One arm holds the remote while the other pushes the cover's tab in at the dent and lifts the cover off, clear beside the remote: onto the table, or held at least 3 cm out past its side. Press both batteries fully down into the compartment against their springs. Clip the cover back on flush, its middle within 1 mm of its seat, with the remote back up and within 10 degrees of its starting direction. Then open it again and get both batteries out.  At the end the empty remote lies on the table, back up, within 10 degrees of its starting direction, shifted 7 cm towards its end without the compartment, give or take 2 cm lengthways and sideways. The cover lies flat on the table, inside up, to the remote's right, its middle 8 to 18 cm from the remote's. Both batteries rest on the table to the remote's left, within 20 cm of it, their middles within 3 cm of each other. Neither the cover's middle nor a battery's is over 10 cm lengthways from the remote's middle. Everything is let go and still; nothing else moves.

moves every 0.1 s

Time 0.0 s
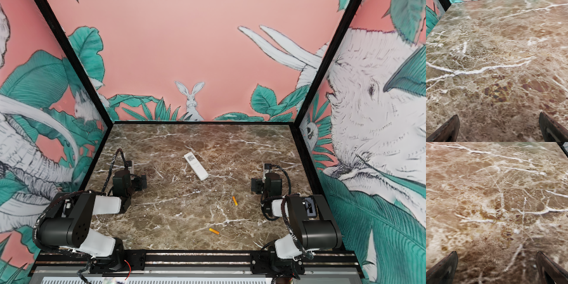C550 R561714368510558581599492494091 L400712370482556581598512513091

R495491503502496499495 L514496506499507499494
R489482506504493498495 L527491512497514498494
R490481507505493498500 L526490513498513498500
R487473510507491498500 L532485518499517498500
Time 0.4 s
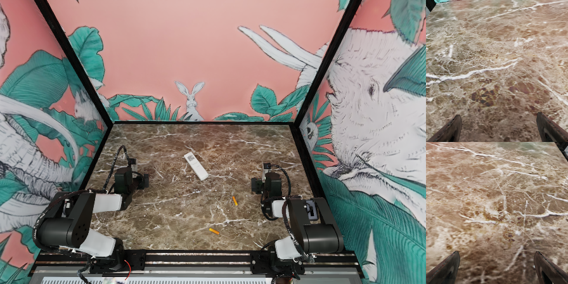C550 R559712368508557582599490498087 L405711373491558581599510504086

R484470513508489498500 L536484517498519497500
R486473512507491498500 L531486514498516498500
R479475511505486497500 L535485515498518498500
R472480508502482495500 L538487514497520498500
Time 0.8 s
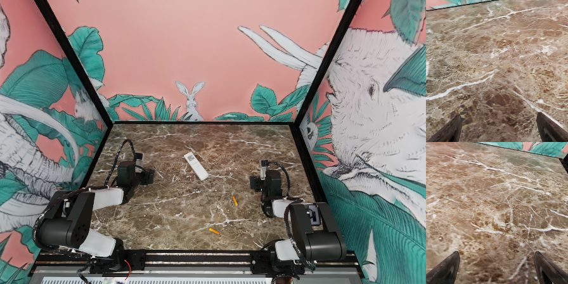C550 R555707371501554584599487507087 L414708377505560580599508489086

R475484506501484496500 L531489512497517498500
R472483506502482495500 L534489514497518497500
R471483505501480494500 L538492513495520497500
R475484505501482495500 L533494510496517498500
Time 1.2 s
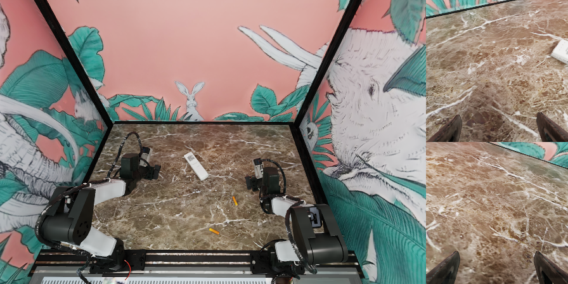C550 R548705372489556582596483524087 L423704382519562576596504472086

R472488505500480495500 L536493512496519498500
R469495503497478494500 L539494512496521498500
R473497502497482495500 L532495510497517498500
R471501501495480495500 L536497510497519497500
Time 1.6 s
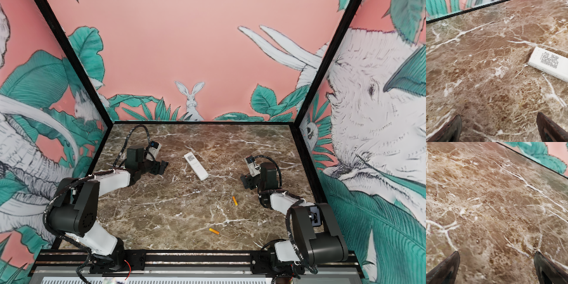C550 R541703373478558578589479541087 L432702387533564570590501457086

R470506500494479494500 L539501510496521497500
R475504500495482496500 L532501510497517497500
R472498501496480496500 L536503510497519497500
R470493500497478495500 L538504510497521497500
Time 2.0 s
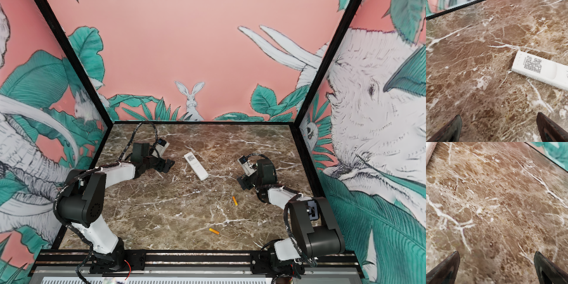C550 R534705373468564570579477556087 L441704391544566561583496444086

R474492502499482497500 L533502510498518497500
R471492500499480496500 L536502509497520496500
R470494498497478495500 L539503508496522496500
R474494499497482496500 L533501508498518497500
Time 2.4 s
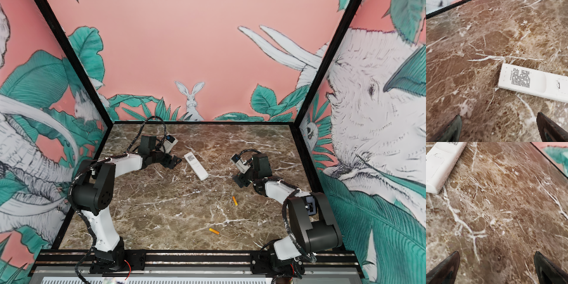C550 R526702375459566563566474570087 L450705396556566551572493431086

R472492499498480497500 L536504506497520496500
R470495496497478496500 L539506504495522496500
R475497496497482497500 L532503505497518496500
R472498497497480496500 L521502498497512497500
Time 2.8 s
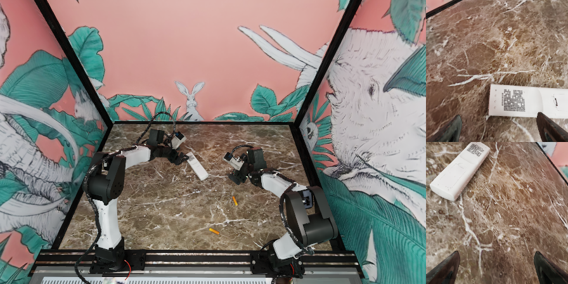C550 R519700376452568555552472581087 L459707400564565540560489421086

R470501496496478496500 L510501490497508498500
R464502497496474495500 L507499493498505498500
R462502496496472495500 L506497496500504498500
R463503493496472494500 L506497498500504498500
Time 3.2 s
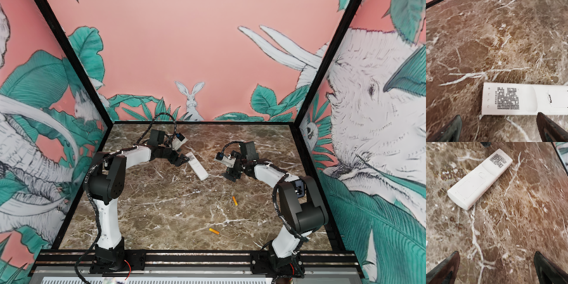C550 R510700377445572542531471590087 L460708399566566537558487420086

R464503492495472494500 L506497498500504498500
R465504491495472494500 L506497498500504499500
R465505490494471494500 L506497498500503499500
R466506489494471494500 L506496499500503498500
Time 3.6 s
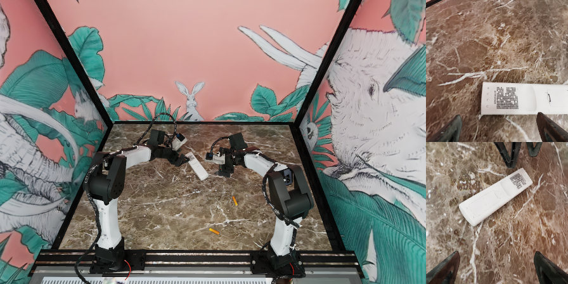C550 R498701380442577527504470595087 L460708398566566537558487419086

R467506487493471494500 L506496499500503498500
R468506485493472493500 L506496499500503498500
R469506484492472493500 L506497499500503498500
R469507483492472493500 L506496499500503498500
